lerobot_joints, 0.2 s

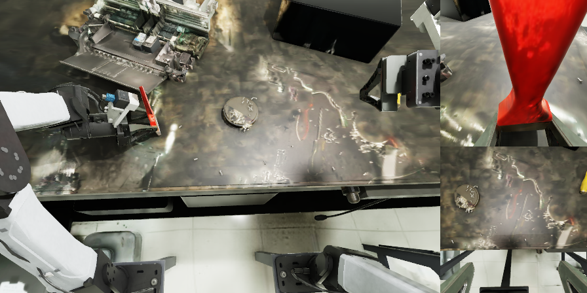R joints -13 77 99 -85 -5 -12, 271 -280 299, 45 -1 -89, -1 -100 1, 92. L joints 15 119 66 -35 70 88, 379 170 52, 26 -90 -34, -96 -28 0, 47. Camera 69 11 568, 41 -4 -91, -4 -100 3
{"right_j1.pos": -13.4, "right_j2.pos": 77.4, "right_j3.pos": 98.6, "right_j4.pos": -85.1, "right_j5.pos": -5.2, "right_j6.pos": -11.9, "right_grip.pos": 100, "left_j1.pos": 15.5, "left_j2.pos": 119.3, "left_j3.pos": 66.4, "left_j4.pos": -35.1, "left_j5.pos": 69.9, "left_j6.pos": 88.0, "left_grip.pos": 51}

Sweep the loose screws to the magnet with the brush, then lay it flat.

{"right_j1.pos": -13.4, "right_j2.pos": 77.4, "right_j3.pos": 98.6, "right_j4.pos": -85.1, "right_j5.pos": -5.2, "right_j6.pos": -11.9, "right_grip.pos": 100, "left_j1.pos": 8.4, "left_j2.pos": 117.6, "left_j3.pos": 62.2, "left_j4.pos": -22.5, "left_j5.pos": 68.7, "left_j6.pos": 70.7, "left_grip.pos": 1}
